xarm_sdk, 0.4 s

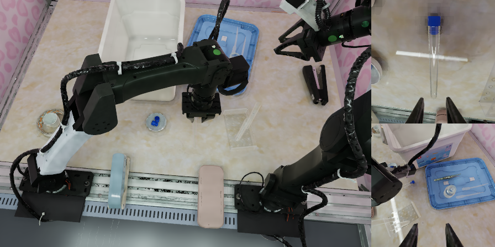R 319 -268 270, 25 66 -71, 93 -36 -1, 36. L 204 -84 69, -10 7 -99, 11 -99 -8, 29. Camera -99 -71 704, 41 3 -91, 8 -100 0
right.set_servo_cartesian([319.1, -267.8, 269.6, -179.1, -44.9, 68.0])
right.set_gripper_position(324)
left.set_servo_cartesian([203.7, -84.1, 69.2, -175.5, 5.2, 6.5])
left.set_gripper_position(263)

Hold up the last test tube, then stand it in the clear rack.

right.set_servo_cartesian([318.7, -267.4, 270.2, -179.2, -44.7, 68.0])
left.set_servo_cartesian([200.3, -80.7, 32.5, -175.3, 5.0, 6.1])
left.set_gripper_position(265)
